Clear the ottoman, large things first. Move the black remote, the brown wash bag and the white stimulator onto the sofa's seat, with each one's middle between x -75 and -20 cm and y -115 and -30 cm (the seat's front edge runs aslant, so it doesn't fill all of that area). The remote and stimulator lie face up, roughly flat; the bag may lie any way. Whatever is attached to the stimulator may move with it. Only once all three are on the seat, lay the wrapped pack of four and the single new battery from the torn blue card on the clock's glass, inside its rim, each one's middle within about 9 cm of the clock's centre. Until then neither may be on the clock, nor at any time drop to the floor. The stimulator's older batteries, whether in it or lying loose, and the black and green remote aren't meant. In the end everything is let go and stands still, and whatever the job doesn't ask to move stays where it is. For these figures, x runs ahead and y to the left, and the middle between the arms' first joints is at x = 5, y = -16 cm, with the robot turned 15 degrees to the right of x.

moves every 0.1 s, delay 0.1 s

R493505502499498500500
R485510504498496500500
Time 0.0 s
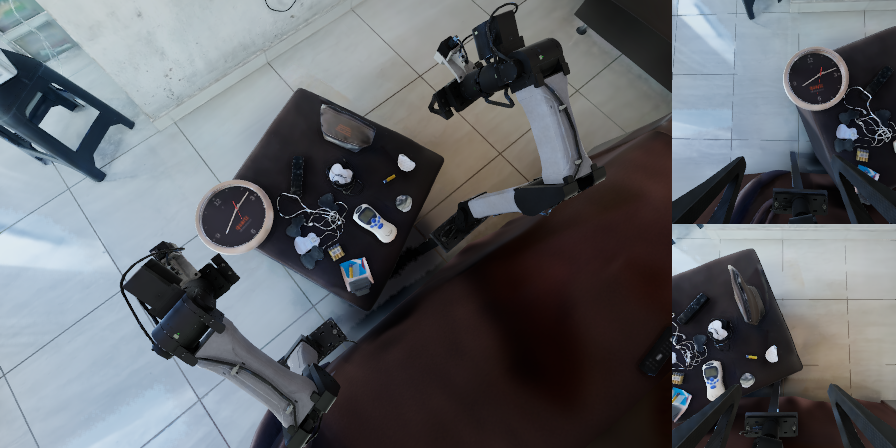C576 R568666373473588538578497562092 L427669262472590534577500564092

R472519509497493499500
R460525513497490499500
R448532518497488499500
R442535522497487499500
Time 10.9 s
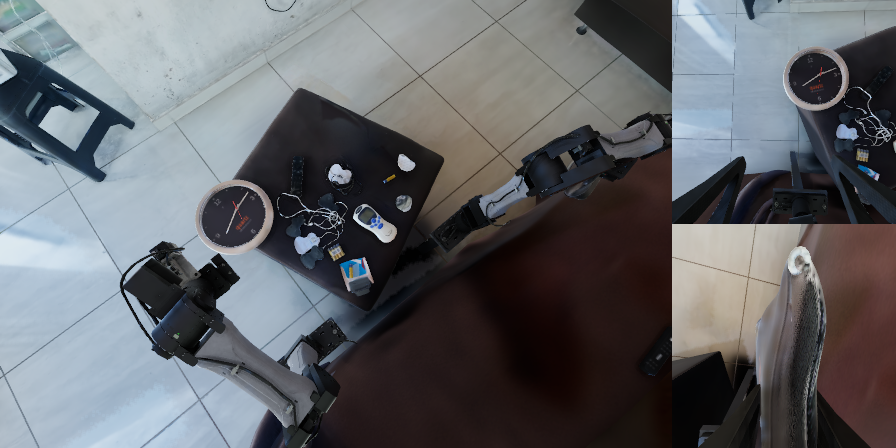C576 R692705339529595511572485433046 L427669262472590534577500564092

R580493466503522493490
R579494466504523493490
R575497465504524494490
R570500464504524496490
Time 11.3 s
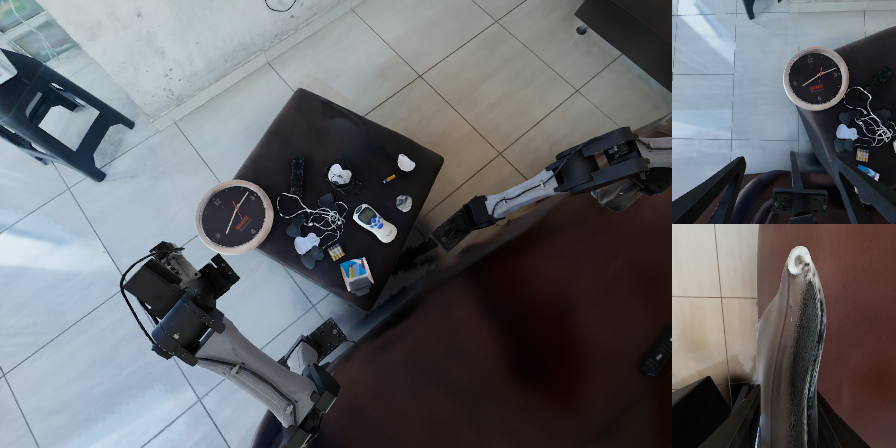C576 R720705328537593506554484418046 L427669262472590534577500564092

R561507466504522497490
R553512468504521498490
R539520474504518500490
R531525479504515500490
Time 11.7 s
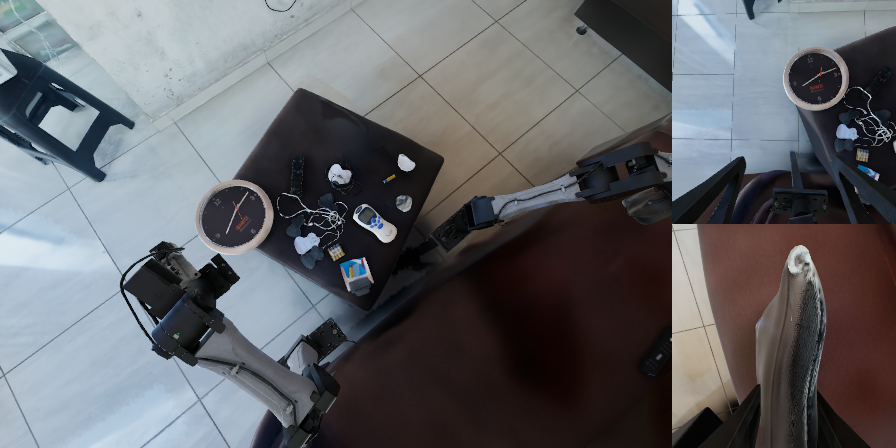C576 R741708319541591502536485408046 L427669262472590534577500564092

R517528486503511501490
R509528491502507500490
R506520495501505500490
R507516497500503500490
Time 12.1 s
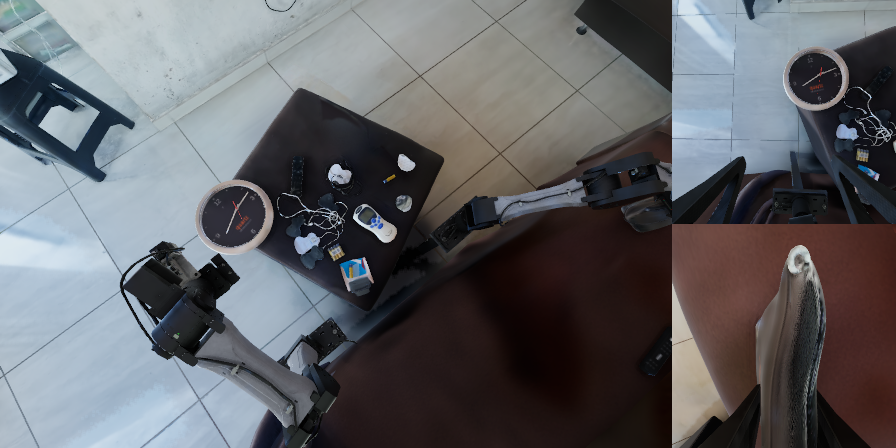C576 R743718316537593501530489405046 L427669262472590534577500564092

R508509497500503499490
R508505497500503498490
R507499497500502497490
R506498497500502497490
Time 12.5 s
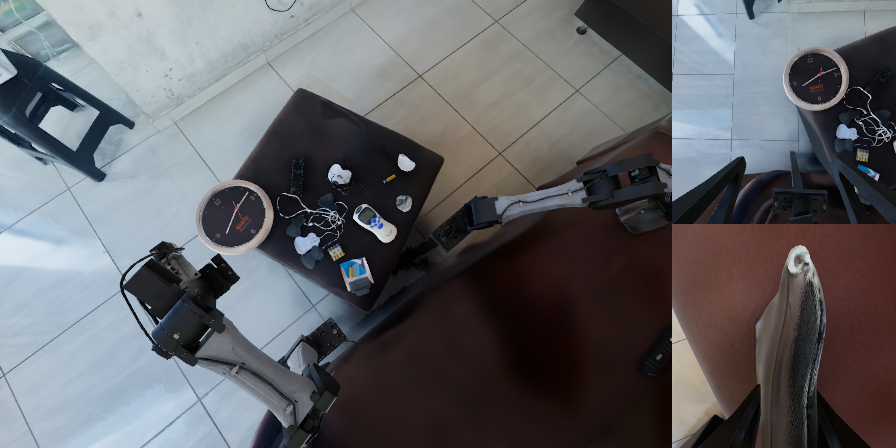C576 R744721316536593501530489405046 L427669262472590534577500564092

R506498497500502497490
R506498497500502497490
R506498497500502497490
R506498497500502497490
R505498497
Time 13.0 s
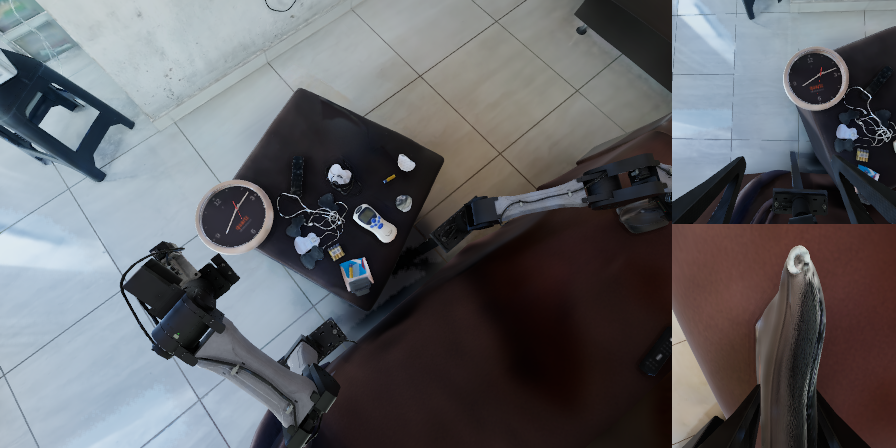C576 R744720316537593500529489405046 L427669262472590534577500564092

R503499497
R501500498
hold
hold
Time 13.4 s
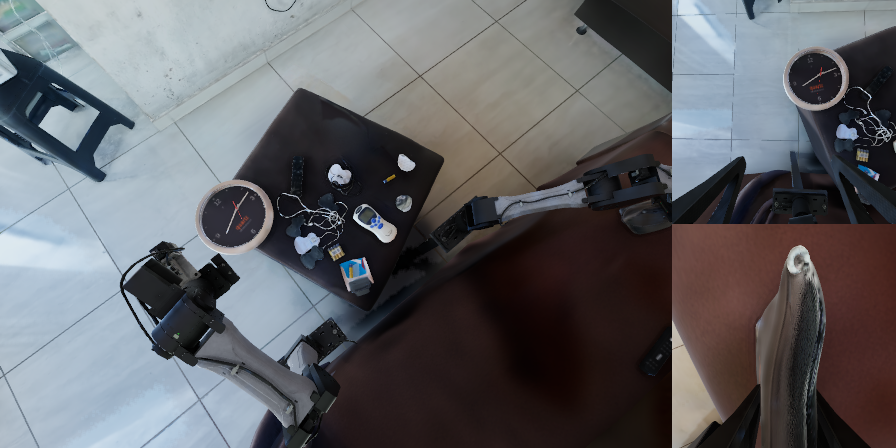C576 R746720315539592500527488404046 L427669262472590534577500564092

R498501501
R498501501
R498501501
R498501501
R498502501
R498502501
R498501501
hold
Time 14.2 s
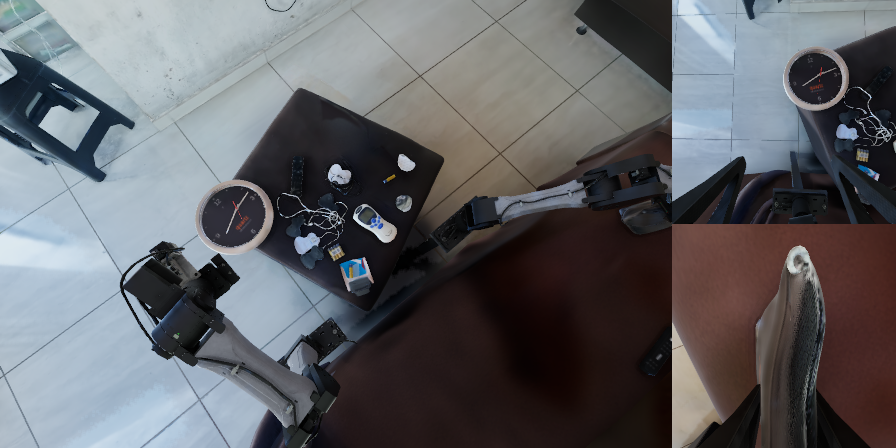C576 R746720315538592500527488404045 L427669262472590534577500564092

hold
hold
R499500501500500500540
R499500501500500500540
R499500500500500500524
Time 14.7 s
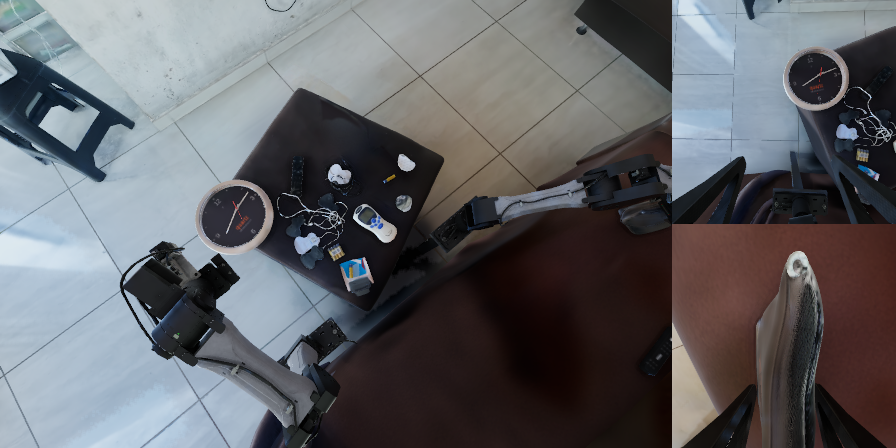C576 R745721315538592500527489404083 L427669262472590534577500564092

hold
R500498500
R500497501
R501491500500500497500
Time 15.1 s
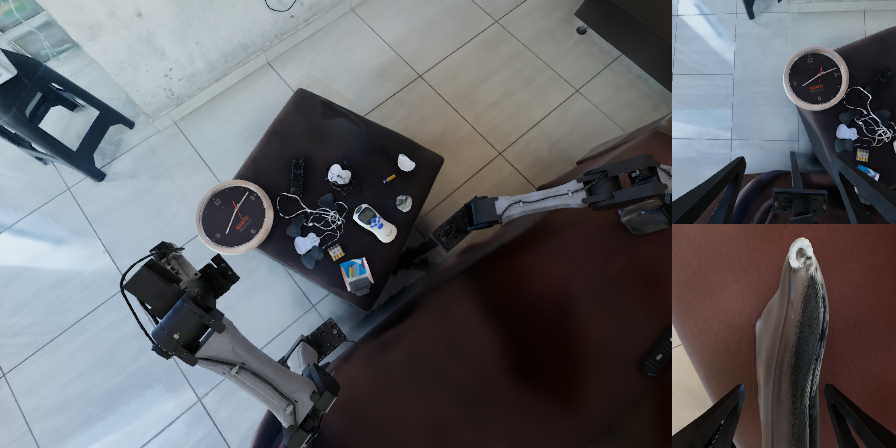C576 R745722315537593500527489404084 L427669262472590534577500564092

R502483500500500494500
R502469500500500489500
R504452500500500484500
R506432500500500483500
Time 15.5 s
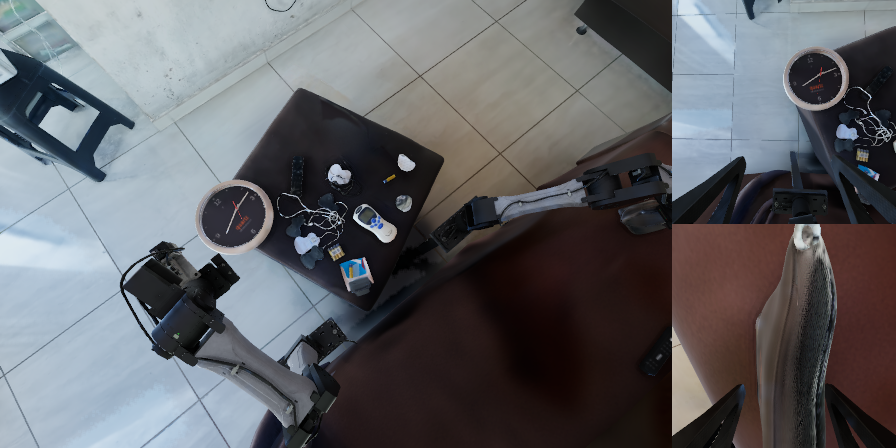C576 R743720315540592500527488404084 L427669262472590534577500564092

R510418500500500485500
R489423509499497490500
R463434519498494497500
R431469529497492508500
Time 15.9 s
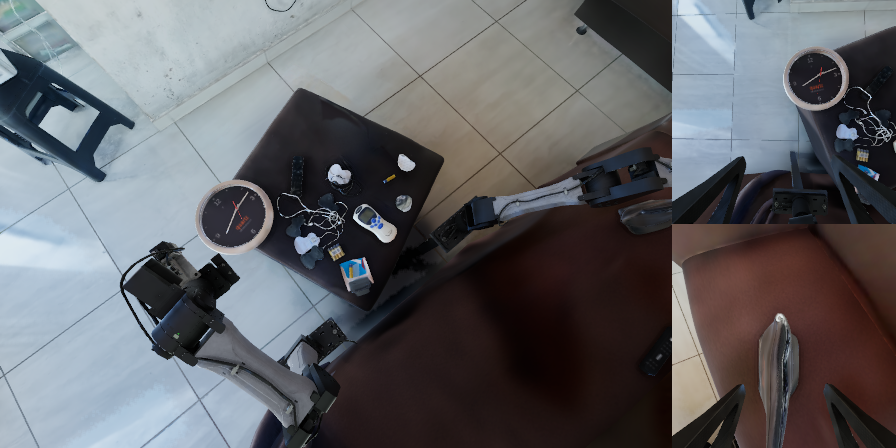C576 R744697316554584500525484405084 L427669262472590534577500564092

R419486538496489513500
R416498540496488514500
R418503537495488514500
R419505534496489511500
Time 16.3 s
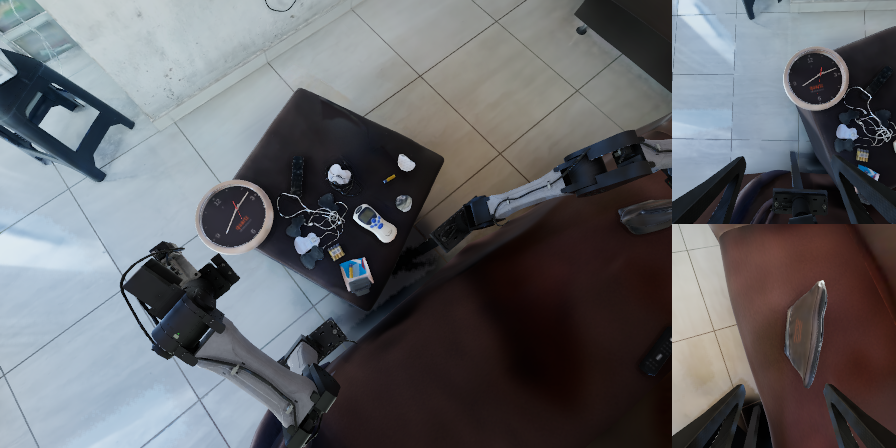C576 R716695330542591503540485410084 L427669262472590534577500564092

R420504533496489508500
R420503533498489505500
R422501532499490503500
R425502532500490502500
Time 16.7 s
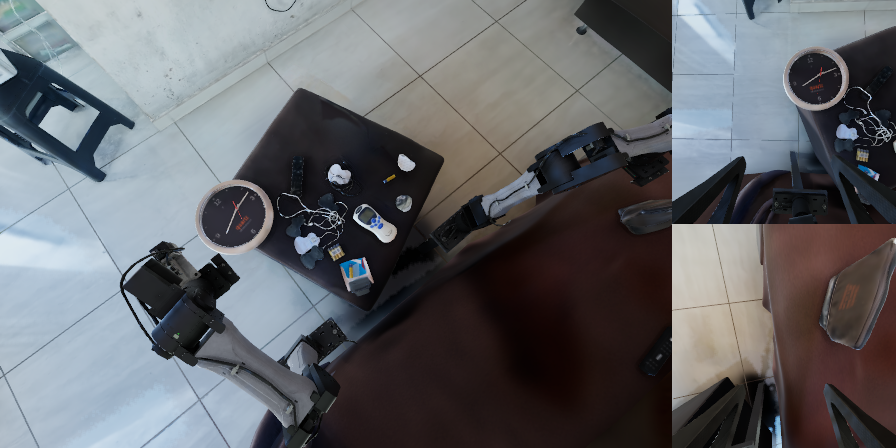C576 R692697341536593506552485416084 L427669262471590534577500564092

R427502533501491501500
R428504533502491501500
R427505532502492502500
R428505531503492502500
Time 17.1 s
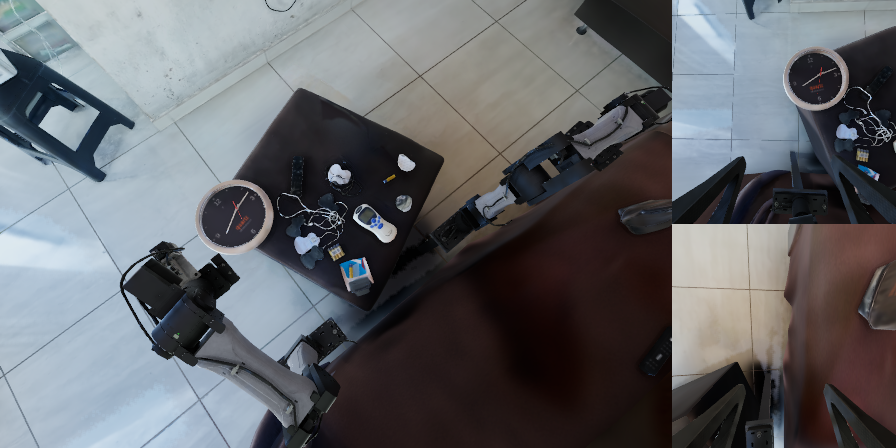C576 R665698355534593514565487425084 L427669262471590534577500564092

R427505530504493503500
R426507528503493505500
R426507527503494506500
R426509525502494507500
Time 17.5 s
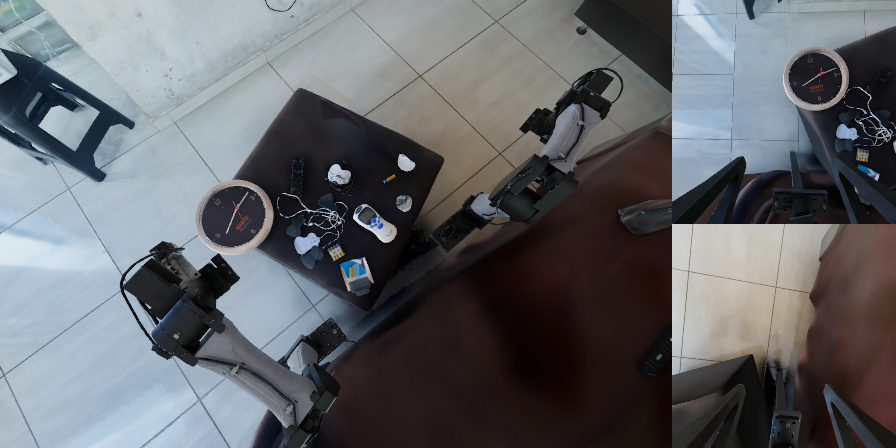C576 R640699368528593524576494436084 L427669262471590534577500564092

R425510523502495507500
R425509517501496507500
R425508513501496507500
R425508505501496507500
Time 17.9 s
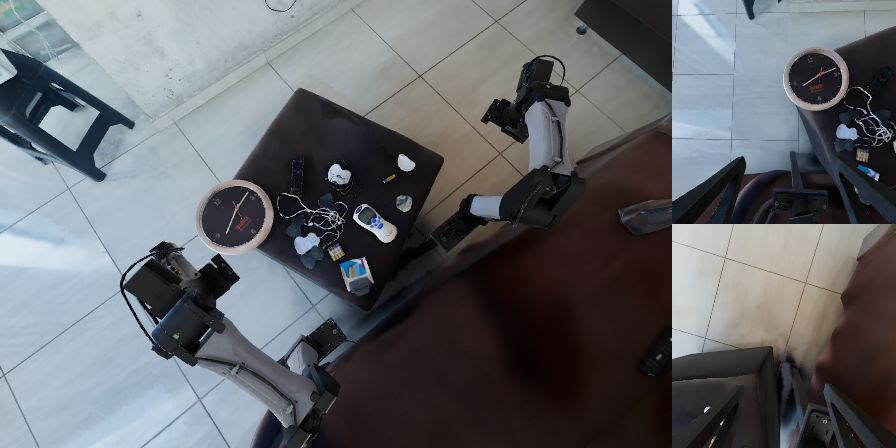C576 R616701376519593531584501446084 L427669262471590534577500564092

R425510499501496507500
R426510491500496507500
R427509487500496507500
R427508484501496506500
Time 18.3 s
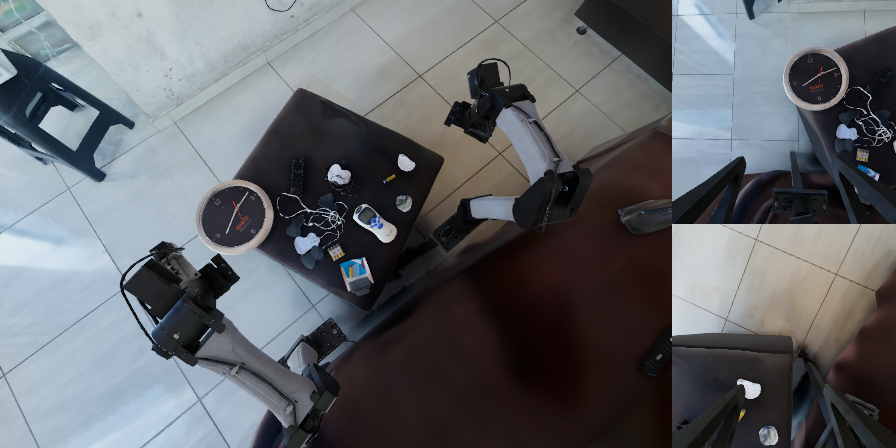C576 R589704375507594533590508458084 L427669262471590534577500564092

R427509482500496506500
R428511482499497505500
R428511484499497505500
R426508486500496505500
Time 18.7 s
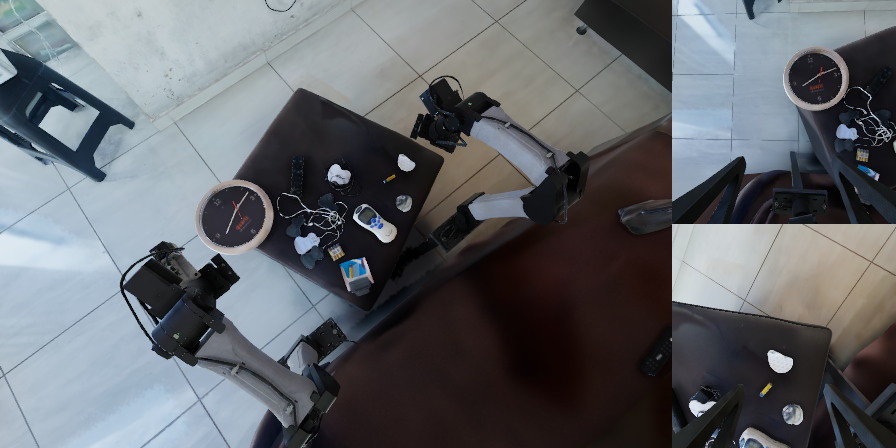C576 R561709365497595531595512470084 L427669262471590534577500564092

R423502489502496505500
R420498491503496505500
R420498491503495505500
R421501490502495503500
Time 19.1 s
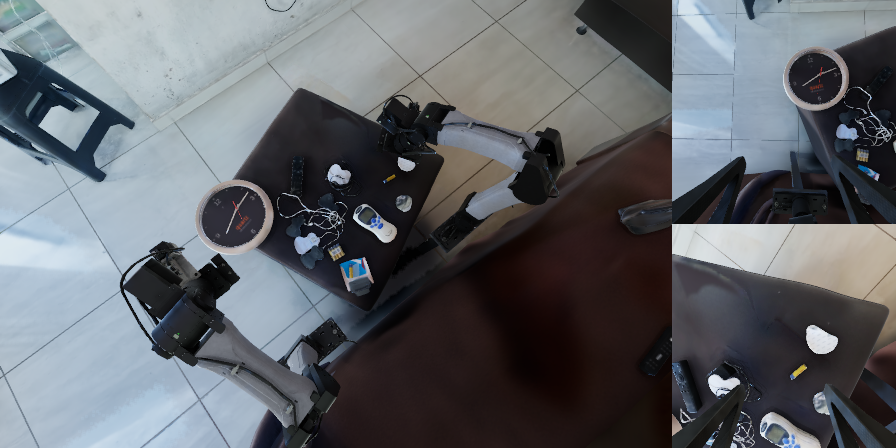C576 R538711360491595530596516479084 L427669262471590534577500564092

R421502488502494502500
R420503487502493501500
R421504486503492500500
R423509486503492499500
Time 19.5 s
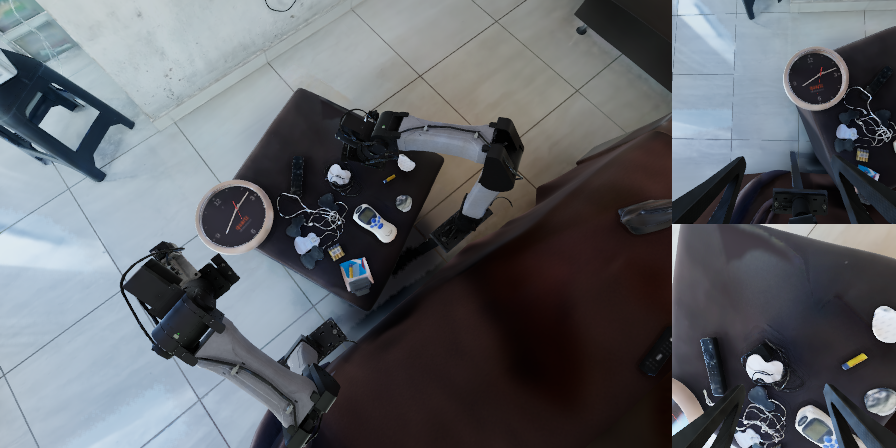C576 R510712355484594530597520489084 L427669262471590534577500564092

R426514485503492497500
R435519485502493495500
R443521485502493493500
R458521486502494491500
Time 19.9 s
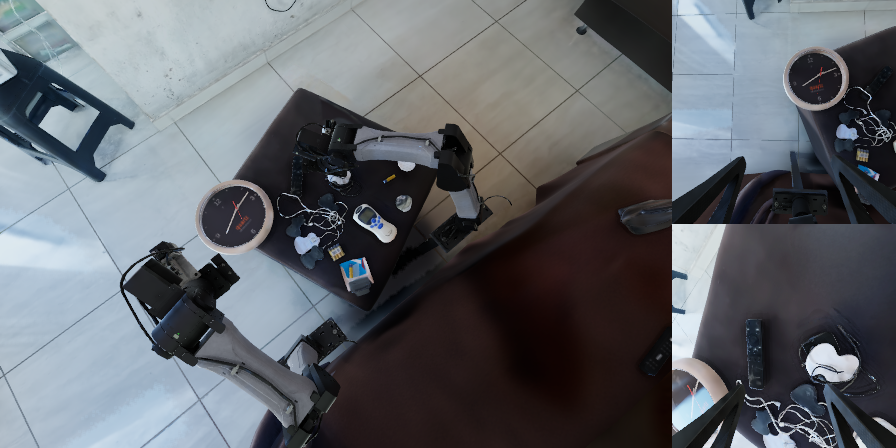C576 R483716350477593530597524499084 L427669262471590534577500564092

R468521488502494490500
R483519491501496490500
R492517493501496489500
R504515495501497489500
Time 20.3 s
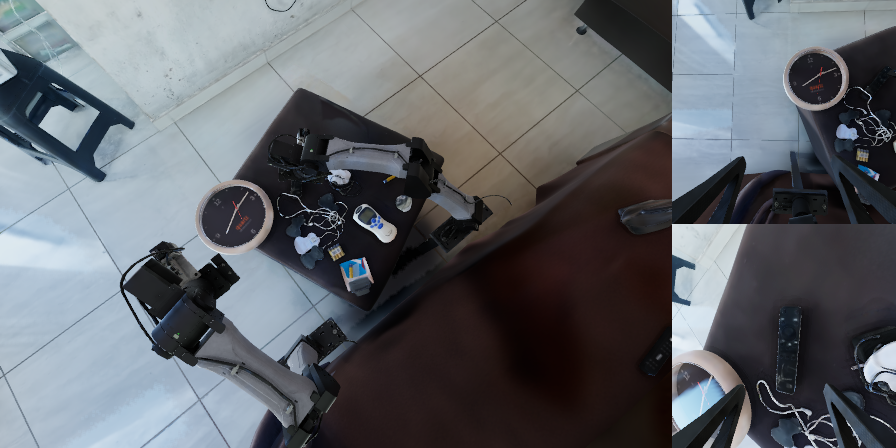C576 R469720347476592530597524503084 L427669262471590534577500564092

R509513497501498490500
R513512497501498490500
R512511498501498491500
R510511498501498492500
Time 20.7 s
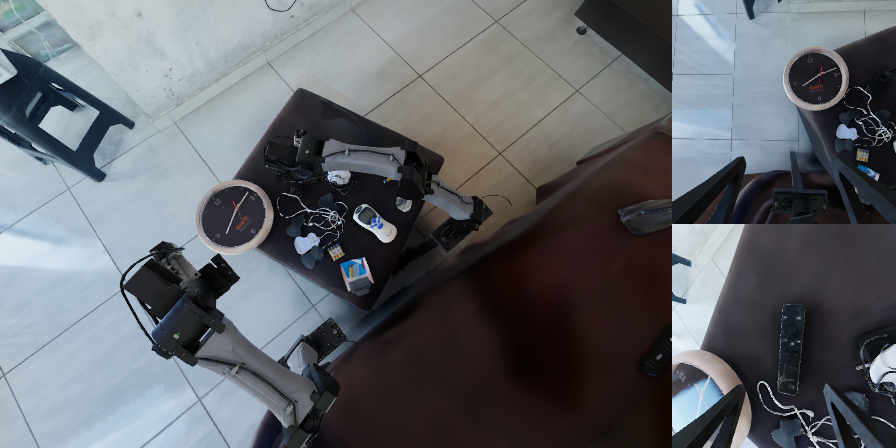C576 R469720347478593530597522504084 L427669262471590534577500564092

R509510498501498492500
R508509498501498493500
R506507498501498495500
R505504499501499497500
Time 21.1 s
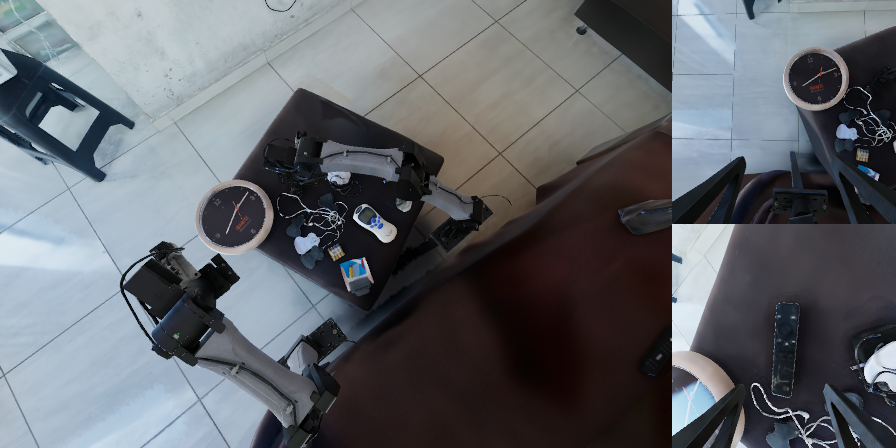C576 R471722346482594530598517505084 L427669262471590534577500564092

R502501500
R502501500
hold
hold
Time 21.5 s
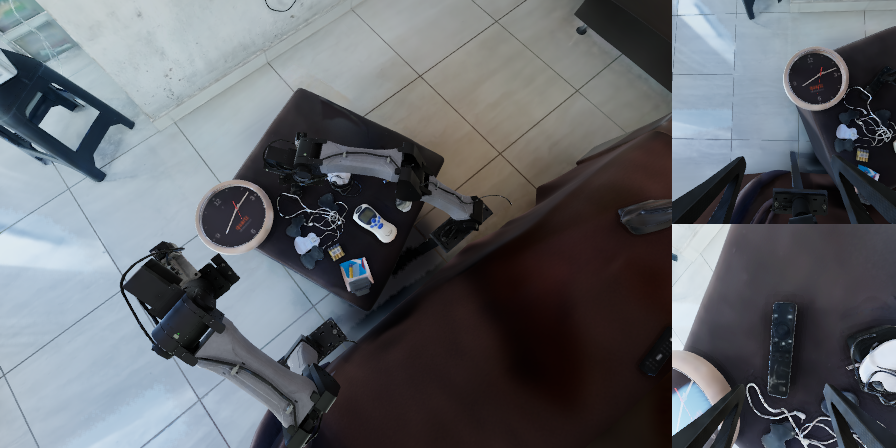C576 R471723346483594531599516505084 L427669262471590534577500564092

hold
hold
hold
hold
R498498500
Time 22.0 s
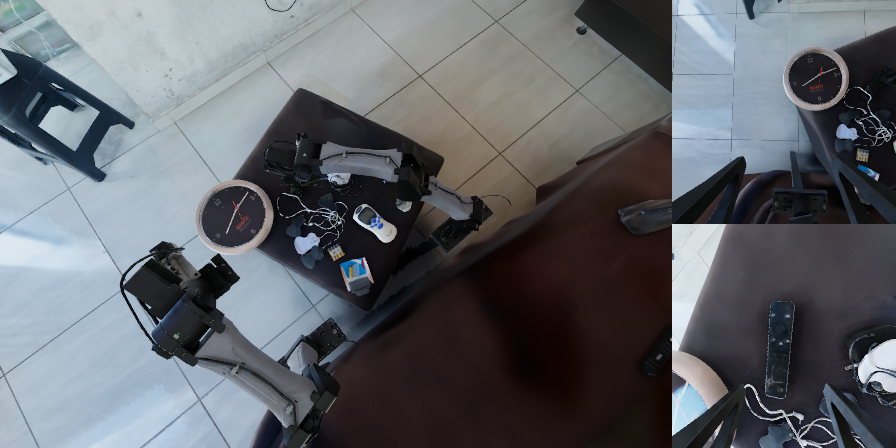C576 R472723346484594531599515505084 L427669262471590534577500564092

R498498500
R498498501
R496502503500503502472
R493506505499505502472
R490515509499507503485
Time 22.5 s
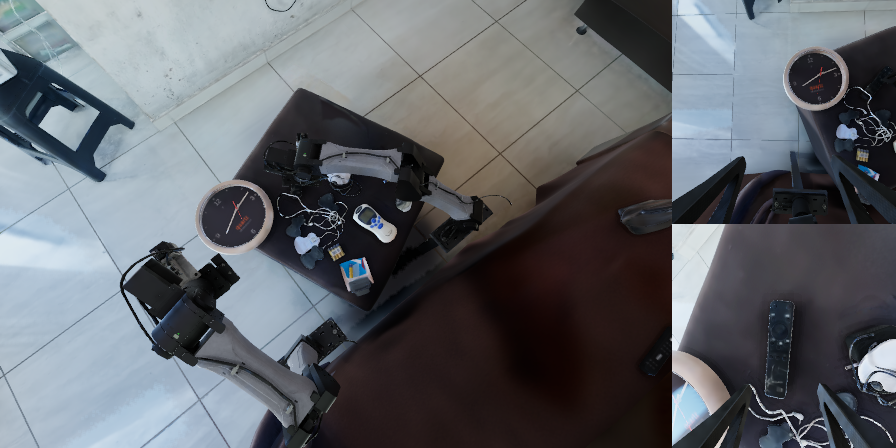C576 R471724346484594531599516505057 L427669262471590534577500564092

R488525512499508503500
R491531514499508502500
R489530514499507503500
R488525515500506505500
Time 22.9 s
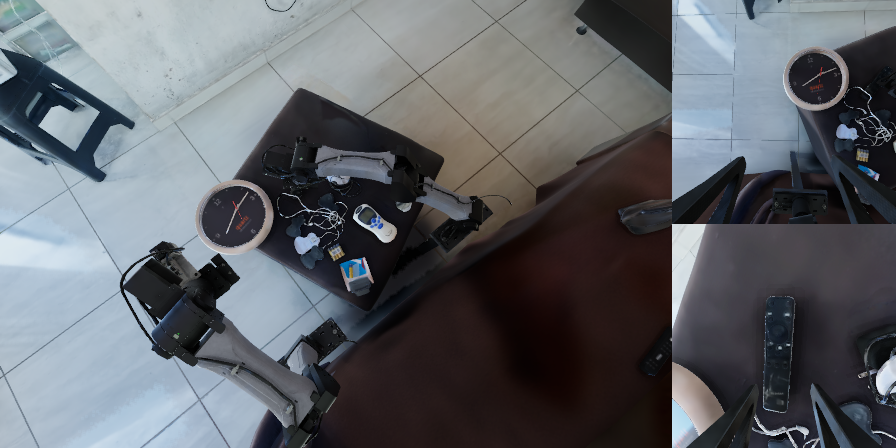C576 R470732347486594531599514502056 L427669262471590534577500564092

R490522516500505505500
R492518515500505504500
R493515513500504503500
R493512510499504503500
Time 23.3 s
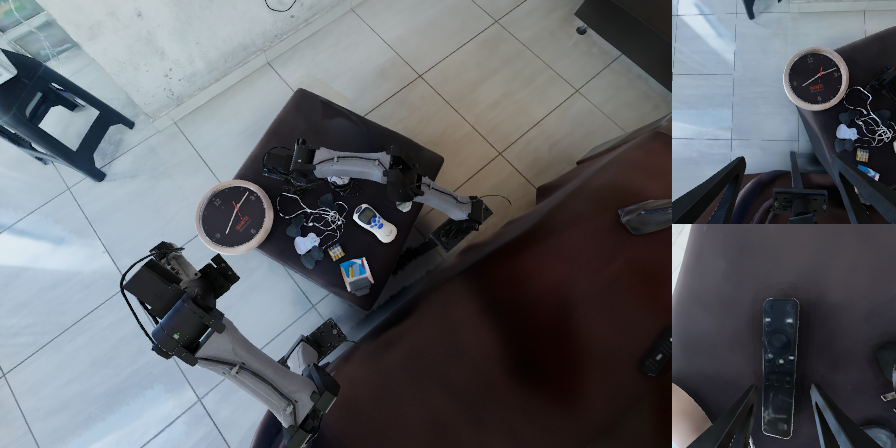C576 R469735349486594531599515501056 L427669262471590534577500564092

R494509509499503503500
R494506509500503503500
R494504509500503503500
R495505509499503503500
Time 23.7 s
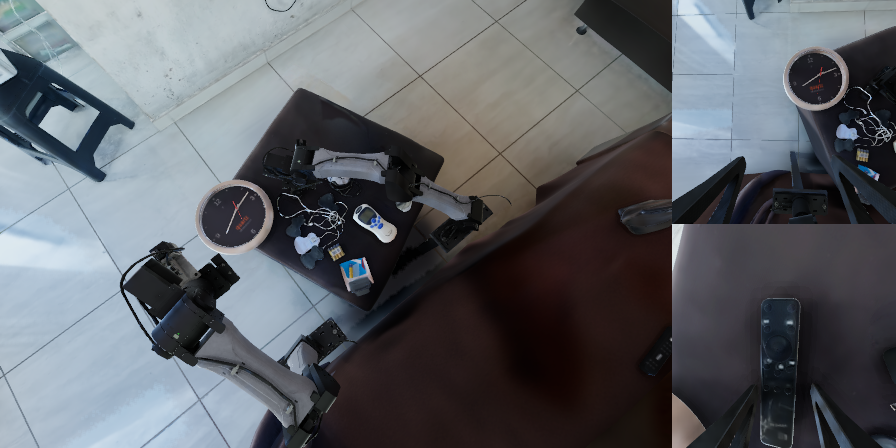C576 R469736349486594531599515500056 L427669262471590534577500564092

R495504509499503503500
R495503507499503503500
R495501504499502503500
R495498500500501503500
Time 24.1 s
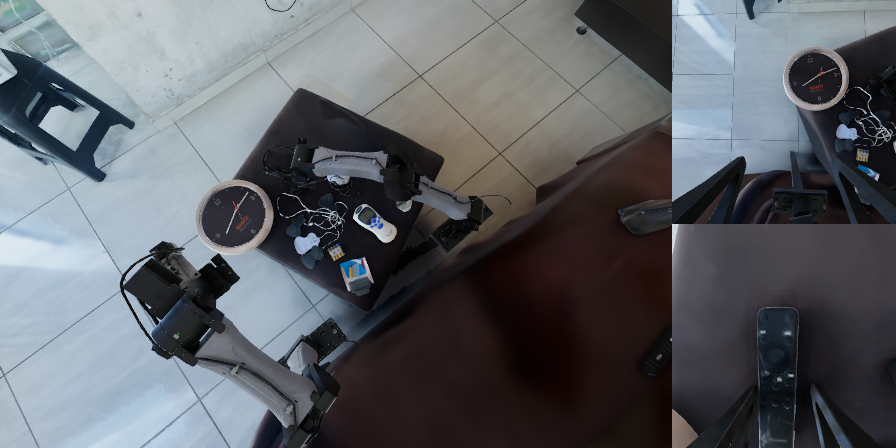C576 R468738351485594531599516498056 L427669262471590534577500564092

R497499498
R498500498
R500500498
R501501497
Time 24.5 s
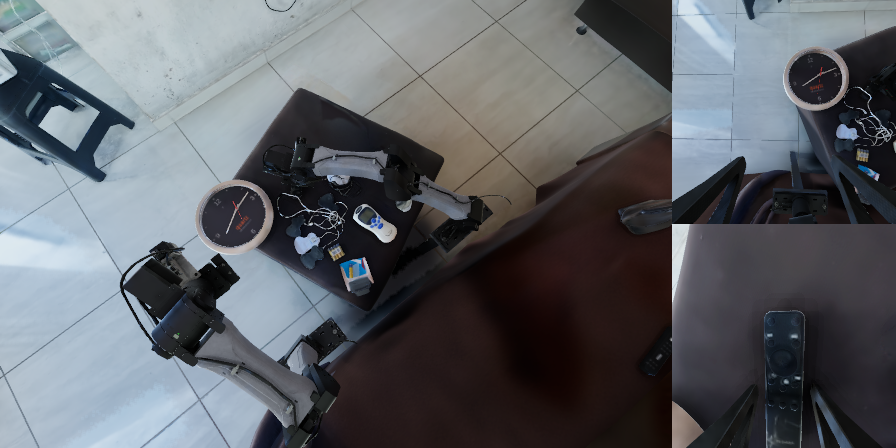C576 R467737352484593532598518497056 L427669262471590534577500564092

R501501497
R502500498
R502501499
R502501499
R502500499
R502500499
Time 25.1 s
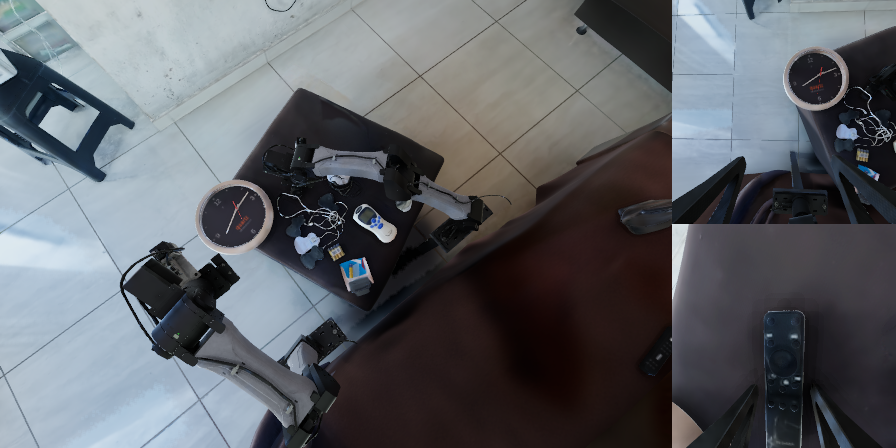C576 R467738352484593532598518497056 L427669262471590534577500564092

R502500499
R502500499499500499494
R502500499499500499494
R501499499499500499487
R500499499499500500487
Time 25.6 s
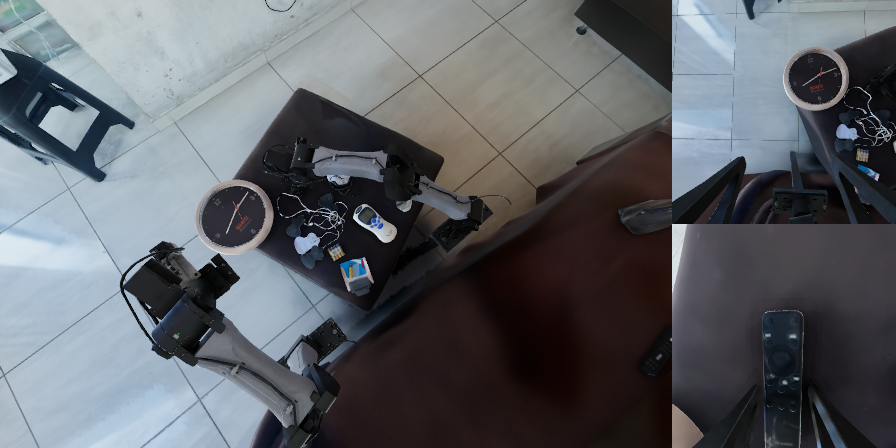C576 R467738351484593532598518497046 L427669262471590534577500564092

R500499499500500500487
R499499500500500500487
R500499500500500500487
R500499501500500500487
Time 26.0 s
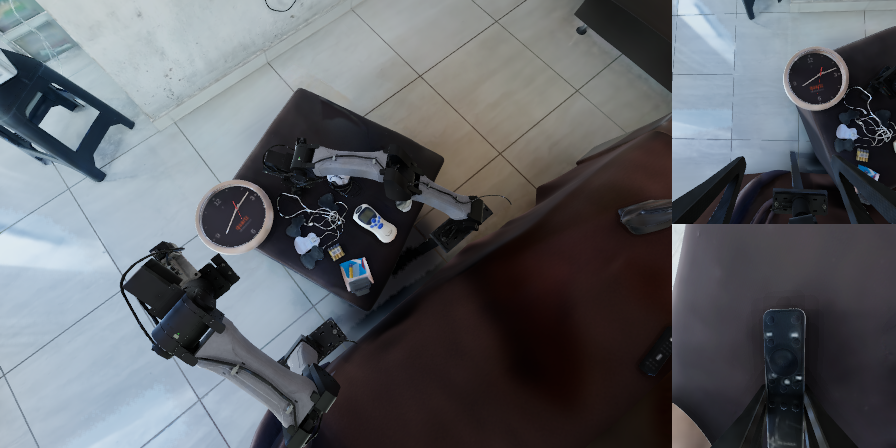C576 R467738351484594531598518497034 L427669262471590534577500564092

R500499500500500500494
R500499500500500500494
R500499500500500500494
R500499500500500500504
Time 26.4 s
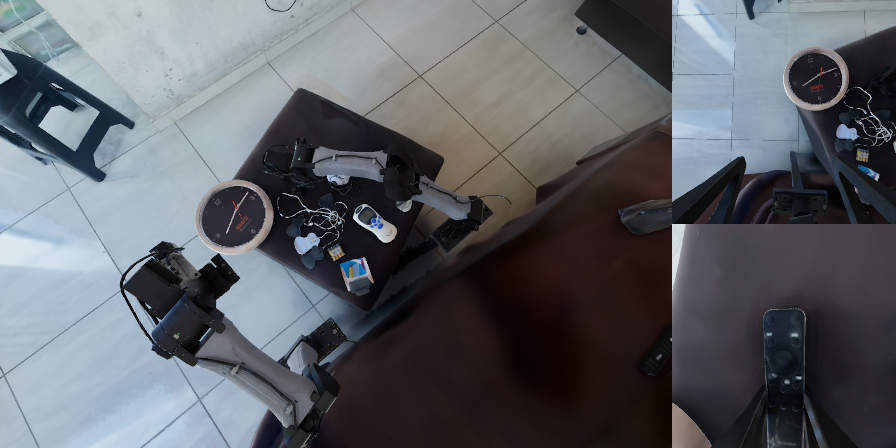C576 R467738351484594531598518497034 L427669262471590534577500564092

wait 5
R499493500501500502500
R499487500502500505500
R499473501502500506500
R500459501502500506500
R509442504501501505500
R520426506501502505500
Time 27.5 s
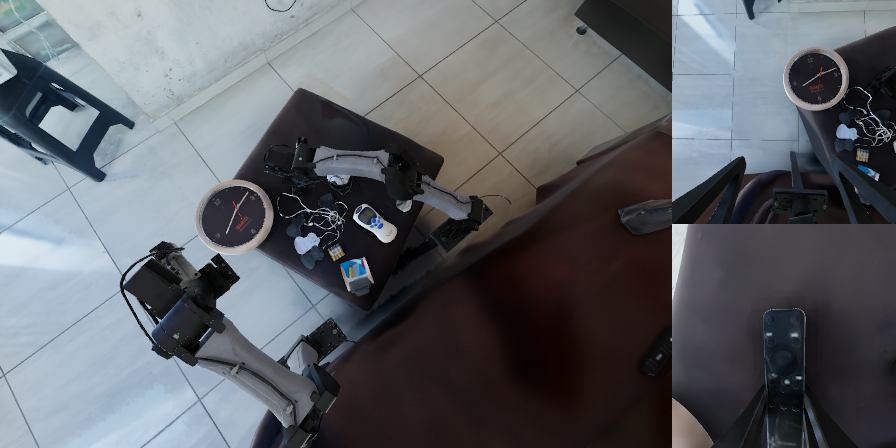C576 R469736351484594531598518497034 L427669262471590534577500564092

R543422510500504505500
R562428515499506504500
R580450518498508501500
R580468520498509501500
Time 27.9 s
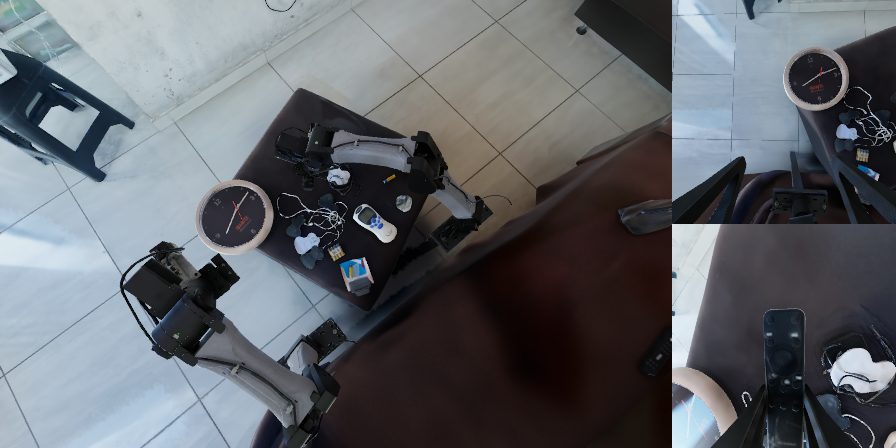C576 R486716354485594530598518492034 L427669262471590534577500564092

R578483517498508501500
R572486516499507504500
R569483517501506506500
R569480518502505507500
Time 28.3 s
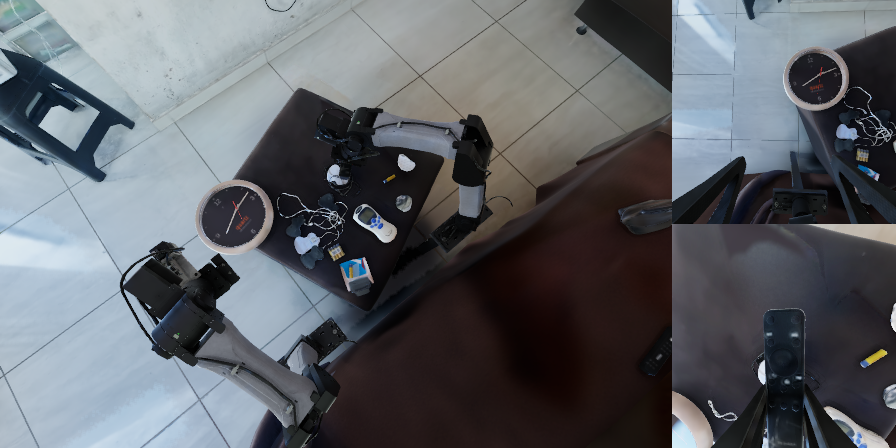C576 R515713359494596526597512479034 L427669262471590534577500564092

R569481518503505506500
R571484517503504505500
R572487516503504503500
R573488516503503501500
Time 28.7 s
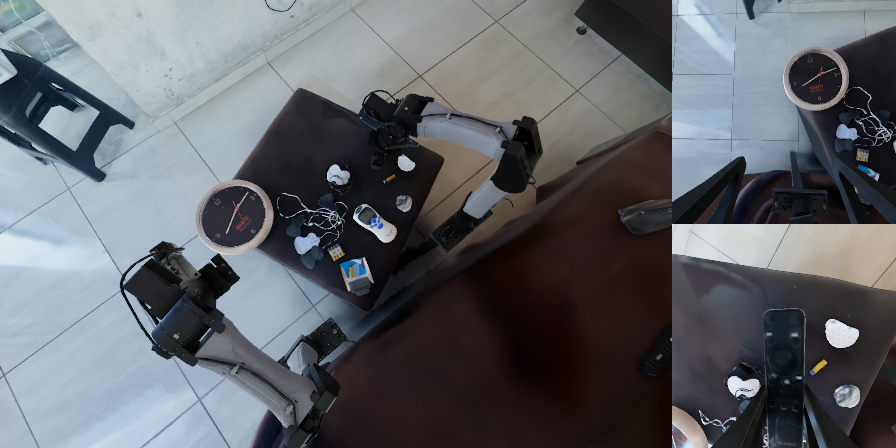C576 R541708365495596527594514468034 L427669262471590534577500564092

R574489515503503500500
R577491513502502498500
R579493510501501495500
R580495508500500494500
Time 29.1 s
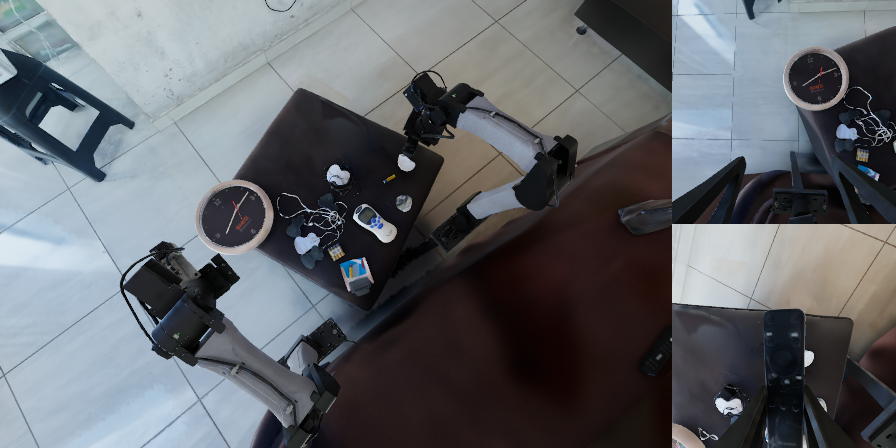C576 R566704373498595531589516457034 L427669262471590534577500564092

R580496506499500493500
R579497505498499493500
R578496500498499492500
R577496497497498493500
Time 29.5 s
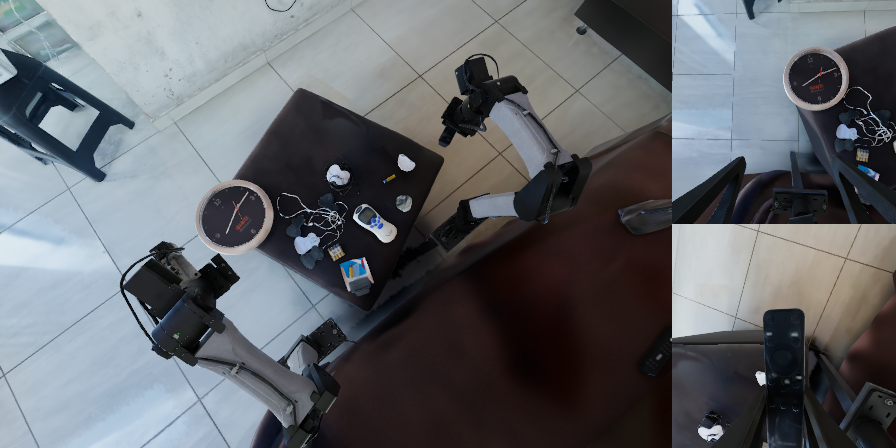C576 R594702377507596528584510446034 L427669262471590534577500564092

R575493490498498493500
R574491486498497494500
R571488479499497494500
R570485475500497494500
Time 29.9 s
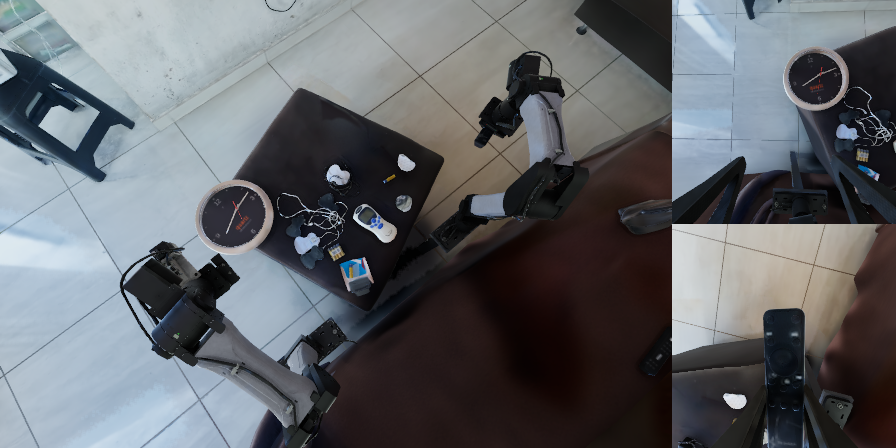C576 R622702373515597521578502438034 L427669262471590534577500564092

R566484467500497493500
R563484461500497493500
R559484455499497493500
R556483452499497493500
